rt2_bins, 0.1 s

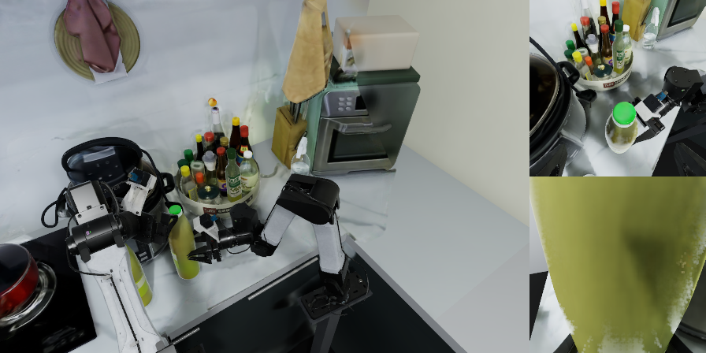R 256 103 138, 22 97 -10, 97 -22 0, 55. L 226 154 345, 56 -63 -54, -75 -67 0, 94. Camera -370 167 973, 65 -32 -68, -44 -90 0

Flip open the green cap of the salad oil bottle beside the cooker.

0 128 129 127 128 128 128 217 128 128 128 128 129 128 1
